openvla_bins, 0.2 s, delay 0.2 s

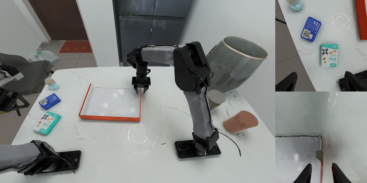R 19 1 666, -2 73 68, 100 2 0, 38. L -477 40 429, 4 34 94, 96 23 -13, 86. Camera 568, 4 -60 -80

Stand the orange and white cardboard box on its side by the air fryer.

128 128 128 128 128 128 107 128 128 128 128 128 128 240
